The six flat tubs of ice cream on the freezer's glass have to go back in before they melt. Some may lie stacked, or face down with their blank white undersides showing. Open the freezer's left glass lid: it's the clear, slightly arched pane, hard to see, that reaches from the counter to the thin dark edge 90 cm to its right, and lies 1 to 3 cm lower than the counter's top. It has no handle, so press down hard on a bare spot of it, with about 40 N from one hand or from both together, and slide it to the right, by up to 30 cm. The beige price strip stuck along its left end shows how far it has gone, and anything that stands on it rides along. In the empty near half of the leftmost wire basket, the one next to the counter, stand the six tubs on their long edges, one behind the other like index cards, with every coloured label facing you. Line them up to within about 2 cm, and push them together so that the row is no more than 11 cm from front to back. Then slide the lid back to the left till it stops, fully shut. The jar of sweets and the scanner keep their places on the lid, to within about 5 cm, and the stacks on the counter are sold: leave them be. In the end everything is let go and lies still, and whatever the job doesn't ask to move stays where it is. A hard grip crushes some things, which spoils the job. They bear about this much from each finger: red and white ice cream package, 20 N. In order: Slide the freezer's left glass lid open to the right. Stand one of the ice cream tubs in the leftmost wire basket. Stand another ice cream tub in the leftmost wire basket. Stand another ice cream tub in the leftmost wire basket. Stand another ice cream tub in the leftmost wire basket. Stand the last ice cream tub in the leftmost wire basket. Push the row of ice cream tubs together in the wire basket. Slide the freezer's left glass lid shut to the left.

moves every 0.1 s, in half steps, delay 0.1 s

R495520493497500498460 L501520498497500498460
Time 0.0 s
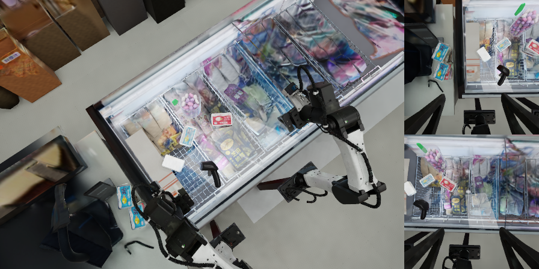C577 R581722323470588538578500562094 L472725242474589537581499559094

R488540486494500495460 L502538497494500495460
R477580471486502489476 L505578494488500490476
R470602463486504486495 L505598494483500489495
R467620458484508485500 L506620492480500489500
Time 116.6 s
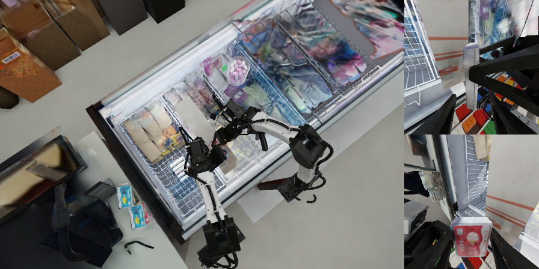C577 R516778300440566454554575538060 L523775289552577536561437548042

R500496503 L498500509
R500496503 L499500504
hold
hold
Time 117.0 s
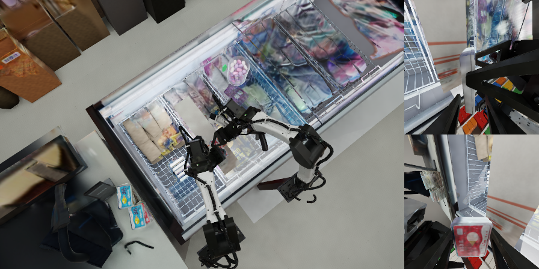C577 R516778301440566454553575538060 L523775290551577538561436547041

hold
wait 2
L498500499497500500477
L498500499499500502477
L498500499499500502488
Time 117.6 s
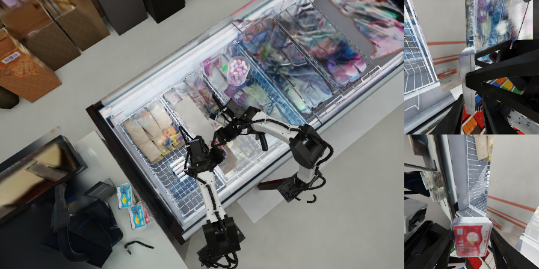C577 R516778301440566455553575538060 L523776290552577538561436547019

L501496498
L500496500500500500492
L500496500500500500493
L503494500
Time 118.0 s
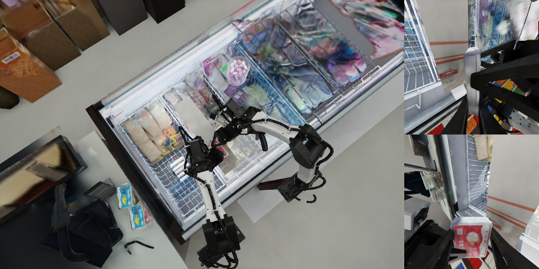C577 R516778301440566455553575538060 L522776290551577537561437548015

L504494501
R501500498500500500535 L503494500
R501500498500500500535 L503494500
R513488506500500500519 L503494500
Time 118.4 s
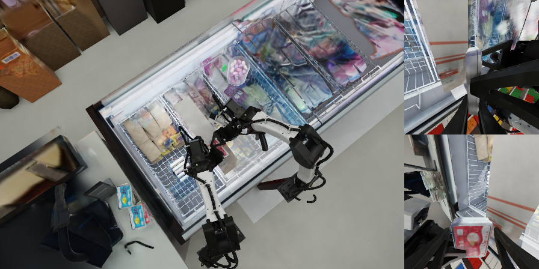C577 R516778301440566455553575538093 L523776290551577537561436547015

R526476516 L502496501
R553460530504500495500 L487498494501510506500
R580446544506500492500 L474500487502522510500
R617460545513498480500 L443502478505542522500
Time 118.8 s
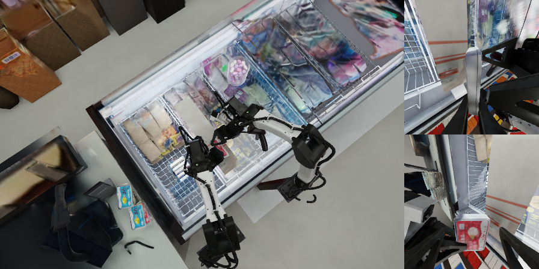C577 R520773306439566457553575539093 L523775289552578535563437545015

R648482539519496467500 L418510468506558531500
R668506530525494453500 L392518452506576541500
R678516527527494447500 L383526435502588548500
R682522528529492444500 L383538422500598554500
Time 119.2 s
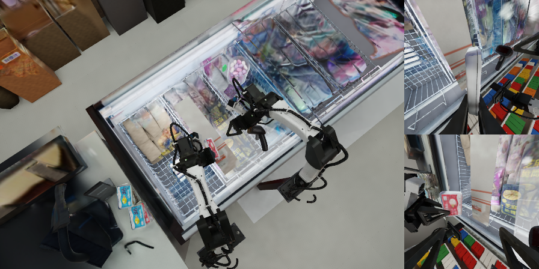C577 R540768315446578467562563547093 L509775287549583527582446518015

R688526528528492443500 L385550413498604557500
R692538523525492440500 L395576411495606557500
R693546518522494438500 L398598413495606557500
R692550516522494438500 L407626418495604555500
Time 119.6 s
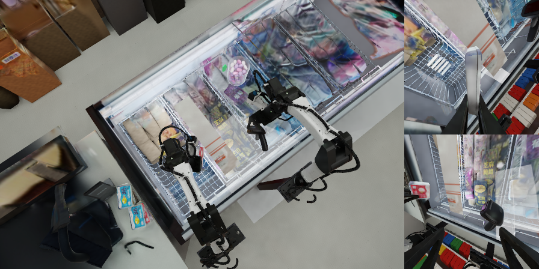C577 R565768323464592484574539555093 L494782278534593511592469474015

R688550518523492436500 L413650420495600555500
R681560520523492439500 L417664434497592552500
R675570525523492442500 L417666447501584550500
R632594524518492455500 L425664463503566544500
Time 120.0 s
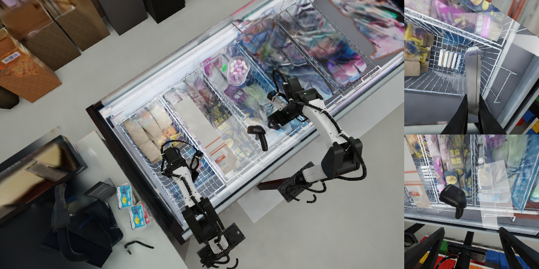C577 R590775327486599495581514557093 L487805266518598498575485436015

R592610525513492467500 L433664472503552538500
R552600521509492476500 L448664479500534528500
R536586519505494484500 L460664483497520520500
R528562512501496486500 L467650484496510515500
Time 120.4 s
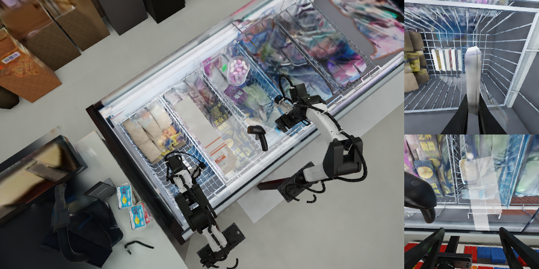C577 R599787329495600500580504560093 L483831263509599496561491421015

R526544506500498487500 L474634482494506513500
R524534499497498488500 L473598486497502513500
R525532492494500488500 L468570495497500513500
R526532487493500487500 L467538499499500514500
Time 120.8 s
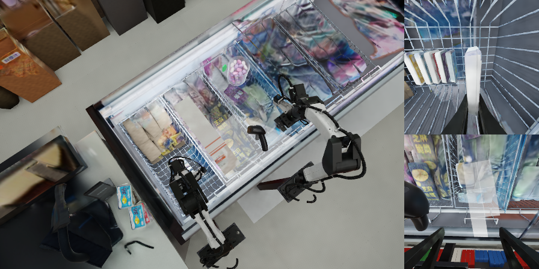C577 R599788332495600504580502561093 L484849260509599493559489420015

R527532483490500487500 L467520497497500513500
R524528486492500488500 L476512486494500511500
R516516493496500492500 L479512481493500509500
R508506496 L479512478491500508500
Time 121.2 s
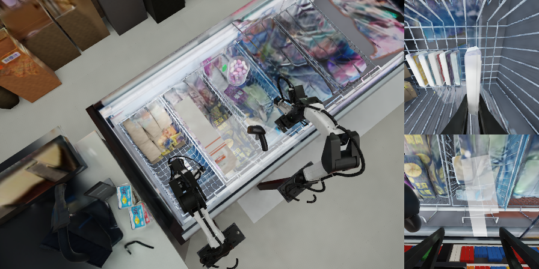C577 R602792330500600500580500560093 L483850263507600496559492420015

L479512478491500508500
L483510479492498507500
L490506484493500505500
L496502492
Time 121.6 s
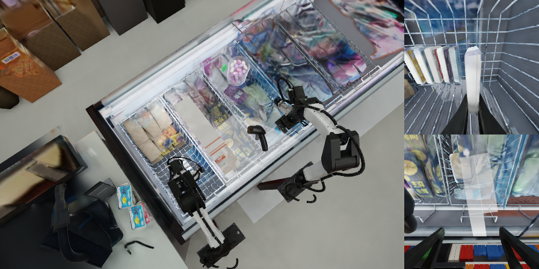C577 R602792330501600501580499561093 L480851260504600493560492420015

L499502494
L502502497
L504502498
hold
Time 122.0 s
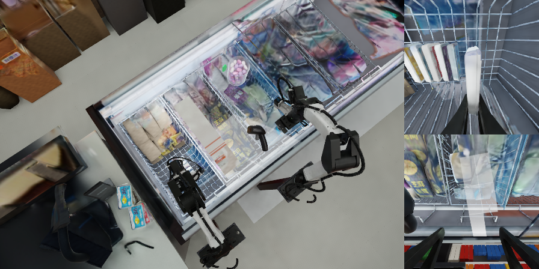C577 R602792330501600500580499561093 L480851260503600492559492420015

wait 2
L503518500
L502534501
L502558504
L500562510
L497548513506498502500
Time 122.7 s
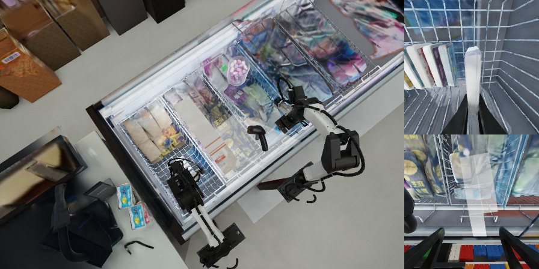C577 R602792330501600500580499561093 L481860258505599490559489420015

L493538515507498503500
L493532518507498503500
L492532519507498503500
L495526516506498502500
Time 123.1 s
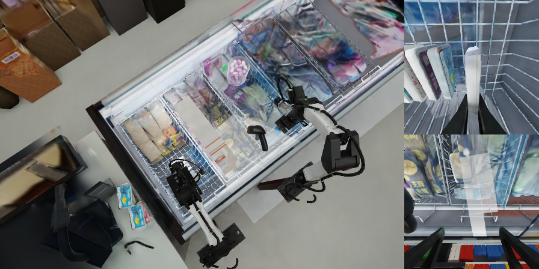C577 R602792330501600500580499561093 L480866259504600492559491420015

L495516516506498502500
L492512519507498503500
L490508522509498505500
L490510522509498505500
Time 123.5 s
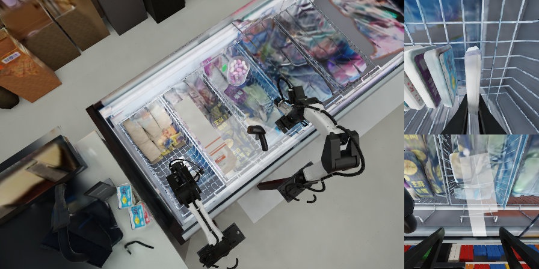C577 R602792330501600500580499561093 L479869260502600494559493420015

L490510522509498505500
L490508522509498505500
L492504519507498503500
L495502516506498502500
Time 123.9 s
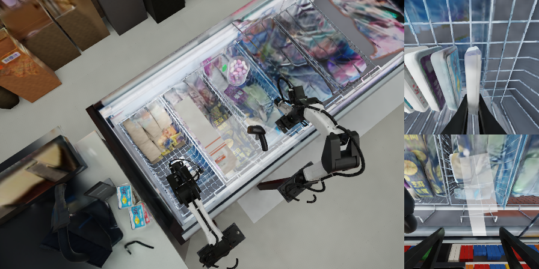C577 R602792330501600501580499561093 L478870262501600496559497420015

L497500513
L497500510
L498500509
L499500507
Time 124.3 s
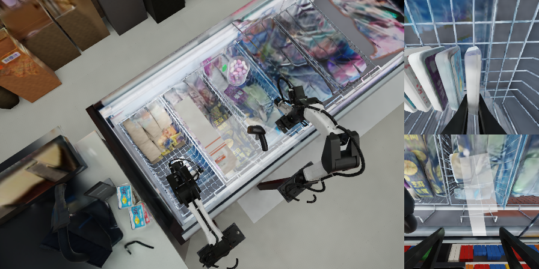C577 R602792330501600501580499561093 L478870263500600497559497420015

L499500507
L501500506
L502500504
hold
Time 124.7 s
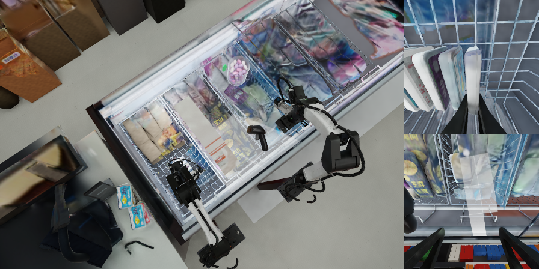C577 R602792330501600501580499561093 L478870263500600498560499420015

hold
hold
hold
L502500501501500498508
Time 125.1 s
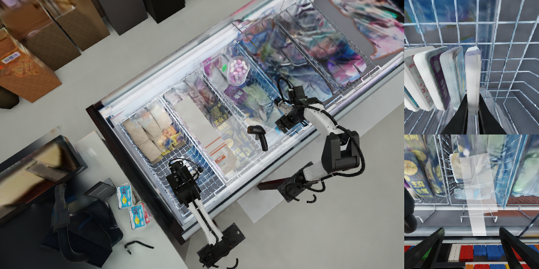C577 R602792330501600501580499561093 L477870263500600498560499420015

L502500501501500498508
L502500501501500498505
hold
L482500488501492498500
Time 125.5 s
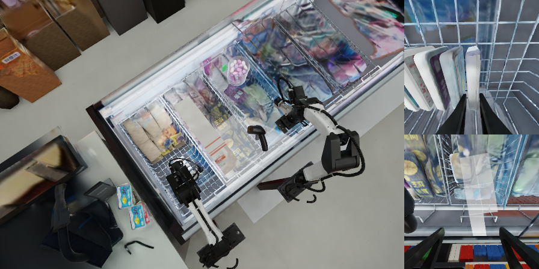C577 R602792330501600501580499561093 L477870263500600498560499420022

L462500474501484498500
L443500459500476500500
L429500448500470500500
L448468466500480500500
L470436489500490500500
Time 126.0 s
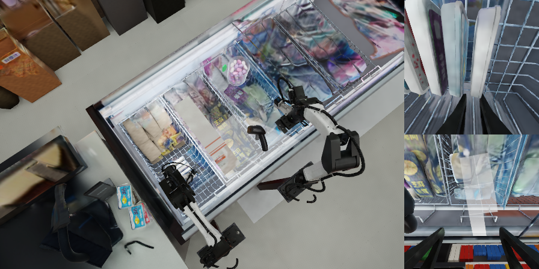C577 R602792330501600501580499561093 L468870257500600499571499429022

L497406507503476500500
L511380519508458499500
L530400524516424500527
L551434520520396498527
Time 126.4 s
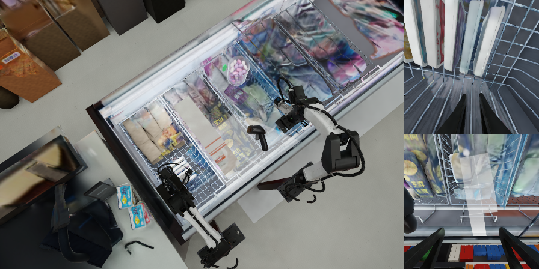C577 R602792330501600501580499561093 L468858258499600502582502442035

L565466511522378495514
L563476517525368497500
L548468533532362502500
L534460550538358510500
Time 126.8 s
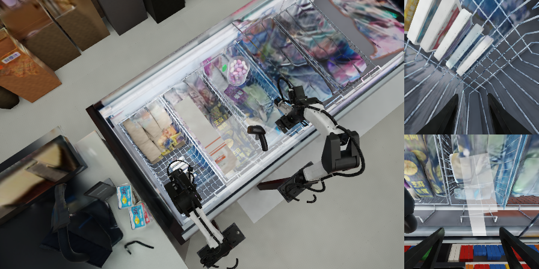C577 R602792330501600501580499561093 L484858253501600504600499496049

L519478556538370513500
L508500550534384512500
L487532541527416511500
L482564516517444511500
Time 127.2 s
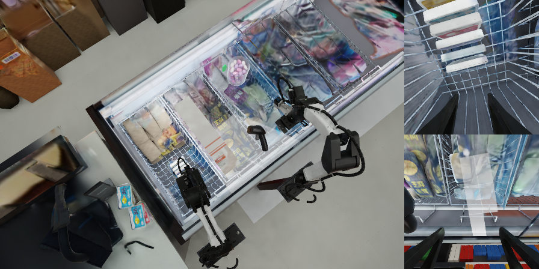C577 R602792330501600501580499561093 L491858261494598517588497548049

L480584502507468511500
L476584511506482512500
L471562523509490515500
L473548524509494515500
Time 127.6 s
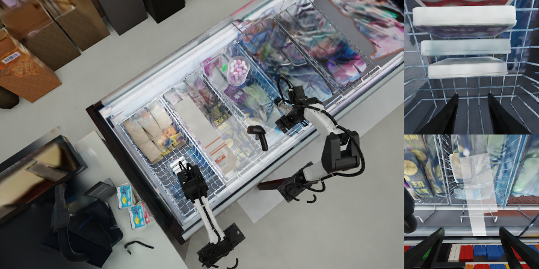C577 R602792330501600501580499561093 L491874259493599515581497559049

L476522517507496513500
L478506511506498512500
L472494519506498512500
L465494528506498515500
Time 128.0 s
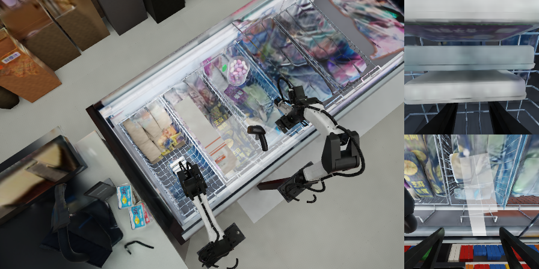C577 R602792330501600501580499561093 L491878260492598518581496559049

L457494537507498516500
L453496539507498516500
L453498534506498515500
L452500531506498515500
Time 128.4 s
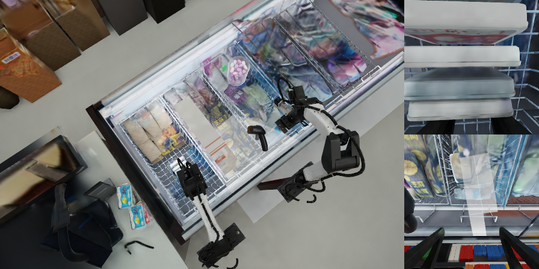C577 R602792330501600501580499561093 L487878268489596524581495559049

L452500528503498515500
L449500528503498515500
L449498526503498515500
L450498521502498517500
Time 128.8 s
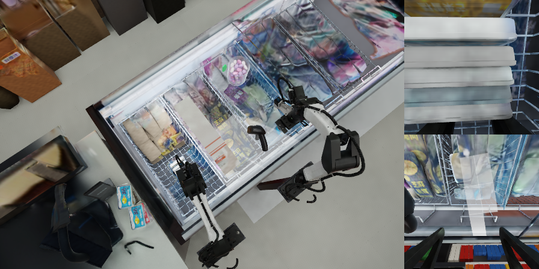C577 R602792330501600501580499561093 L483878274486595528581494559049

L460498509499498514500
L466498501497498513500
L471496495496498512500
L472496493497498510500
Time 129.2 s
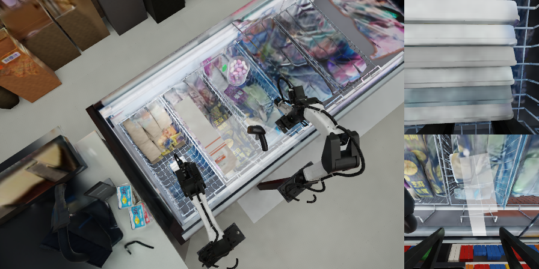C577 R602792330501600501580499561093 L481878276485595529581495559049

L472496493497498510500
L474496494497498510500
L477496497497498510500
L483496499498500509500
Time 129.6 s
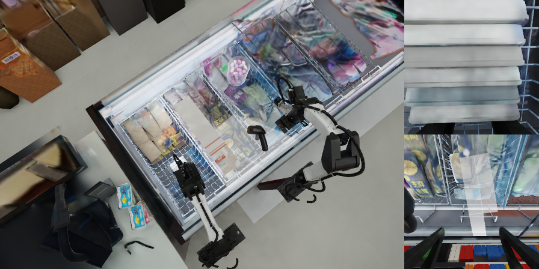C577 R602792330501600501580499561093 L479878275482595527580498559049

L490496502
L493496502
L496496505
L498496506
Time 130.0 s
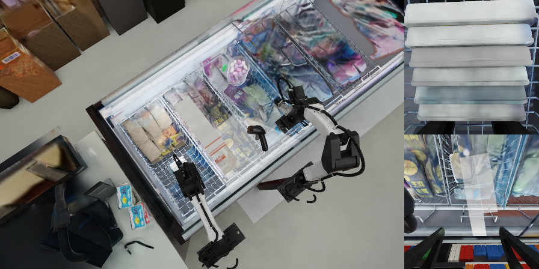C577 R602792330501600501580499561093 L478878275480594526581500559049

L498498506
L498498506
L498498506
L498498506
L499498504
L499498504
L499498504
L500498503
L500498503
L499498504
L500498503
L500498503
L499498504
R500500500499500502460 L510486490
R500500500500500500460 L519474479
R500500500500500500461 L530440465497500495500
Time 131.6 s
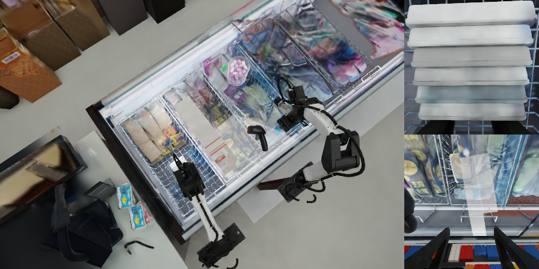C577 R602792330501600501580499561055 L479878273480594527581500559049

R502500501500500500481 L532406467492500491500
R500500500500500500490 L521360486486500486500
L517338498478498480500
L525332484468498472485
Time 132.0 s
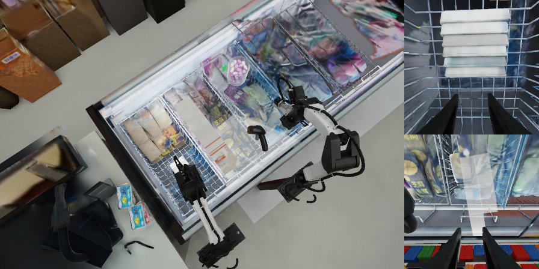C577 R602792330501600501580499561036 L479860272481595524581501559049

L543344455456500465485
L566356430450500460492
L575360422449498462500
L585354429458498466500
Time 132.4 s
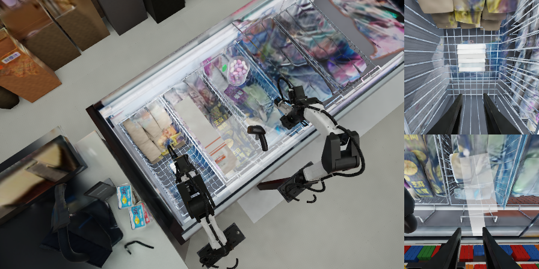C577 R602792330501600501580499561036 L480834273489598514581501559035

L590346439466498473500
L600342449473500476500
L600342455478498480500
L604346460480496484500
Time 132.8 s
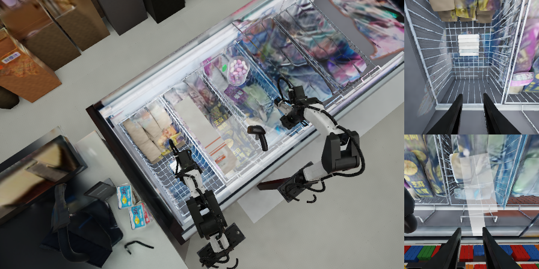C577 R602792330501600501580499561036 L488809272494599508581500558035

L608350461480496484500
L632384473478496485500
L651414480478494485500
L667460490477492487500
